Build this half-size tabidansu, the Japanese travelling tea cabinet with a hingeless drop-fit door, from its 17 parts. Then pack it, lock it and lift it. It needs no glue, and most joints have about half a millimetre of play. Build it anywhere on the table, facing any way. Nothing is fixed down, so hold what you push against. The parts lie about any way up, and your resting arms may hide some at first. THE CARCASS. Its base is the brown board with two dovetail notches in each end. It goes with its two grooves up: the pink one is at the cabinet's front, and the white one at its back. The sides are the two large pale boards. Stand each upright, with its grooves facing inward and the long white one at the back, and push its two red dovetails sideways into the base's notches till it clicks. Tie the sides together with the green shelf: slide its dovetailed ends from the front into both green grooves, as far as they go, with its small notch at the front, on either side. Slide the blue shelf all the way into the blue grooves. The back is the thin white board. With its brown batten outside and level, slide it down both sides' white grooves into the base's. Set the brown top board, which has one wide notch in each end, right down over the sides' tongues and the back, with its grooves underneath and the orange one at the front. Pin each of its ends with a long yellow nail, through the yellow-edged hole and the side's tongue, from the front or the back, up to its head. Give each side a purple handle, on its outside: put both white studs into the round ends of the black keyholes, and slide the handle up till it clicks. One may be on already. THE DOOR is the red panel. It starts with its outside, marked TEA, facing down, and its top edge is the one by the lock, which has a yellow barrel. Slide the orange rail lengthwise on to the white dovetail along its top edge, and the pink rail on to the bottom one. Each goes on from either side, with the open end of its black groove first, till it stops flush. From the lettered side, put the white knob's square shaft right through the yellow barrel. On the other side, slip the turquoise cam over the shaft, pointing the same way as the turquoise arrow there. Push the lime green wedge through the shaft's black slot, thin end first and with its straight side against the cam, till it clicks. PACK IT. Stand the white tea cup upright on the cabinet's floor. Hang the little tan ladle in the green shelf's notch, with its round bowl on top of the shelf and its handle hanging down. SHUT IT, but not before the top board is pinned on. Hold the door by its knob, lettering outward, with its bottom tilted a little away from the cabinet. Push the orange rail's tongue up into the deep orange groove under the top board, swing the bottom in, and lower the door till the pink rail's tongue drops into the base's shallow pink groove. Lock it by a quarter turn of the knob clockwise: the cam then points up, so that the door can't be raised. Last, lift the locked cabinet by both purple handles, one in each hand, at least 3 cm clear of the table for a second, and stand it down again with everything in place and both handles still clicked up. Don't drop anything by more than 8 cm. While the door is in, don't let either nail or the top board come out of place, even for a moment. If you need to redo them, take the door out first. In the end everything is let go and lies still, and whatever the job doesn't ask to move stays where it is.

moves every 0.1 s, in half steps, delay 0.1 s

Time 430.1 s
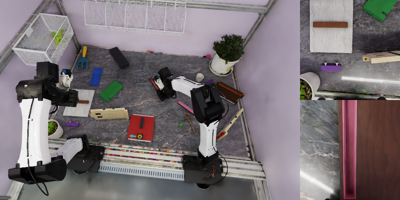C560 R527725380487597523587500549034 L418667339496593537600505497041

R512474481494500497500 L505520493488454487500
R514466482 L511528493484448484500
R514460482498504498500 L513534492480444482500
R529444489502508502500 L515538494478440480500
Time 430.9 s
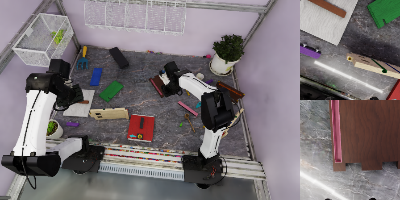C560 R533709379486595528590500545034 L423671341499596528591489540034

R519502490498506498500 L528538501479444476500
R511518487494504499500 L527538503479444478500
R509520487494504497500 L526538501479444478500
R509518489494504499500 L524538499479444478500
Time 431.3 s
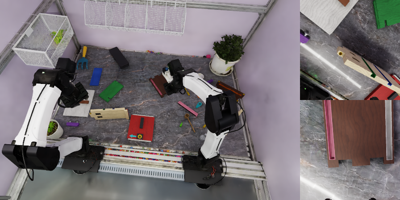C560 R535706380486594531590499543034 L427675343504598520576484563034

R509516491496504498500 L524538499479446478500
R507514491 L524538499477446478500
R506510495 L524538499477446478500
L524538497477446478500
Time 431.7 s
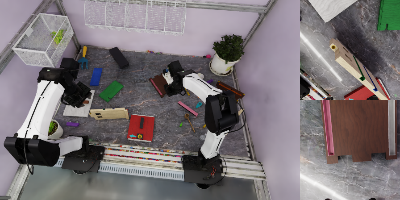C560 R536708378487595529591500542034 L430679344510598515556482581034

R500500504 L524538495475446479500
R500498504 L524538495475446479500
R500498504 L524538495475446479500
R498498504 L524538495473446479500
